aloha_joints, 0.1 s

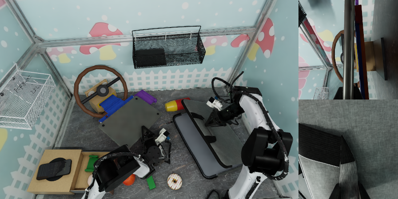R joints -13 110 99 -87 -34 -23, 348 -288 168, 1 57 -82, 13 -82 -56, 18. L joints -58 130 56 83 -78 107, 370 41 119, 93 36 3, -2 14 -99, 11. Camera -50 1 861, 64 0 -77, -4 -100 -3
[-1.008, 2.274, 0.978, 1.453, -1.359, 1.864, 0.12, -0.228, 1.923, 1.731, -1.520, -0.593, -0.405, 0.19]

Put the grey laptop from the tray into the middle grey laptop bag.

[-1.009, 2.240, 1.007, 1.561, -1.346, 1.931, 0.00, -0.228, 1.923, 1.731, -1.520, -0.593, -0.405, 0.00]
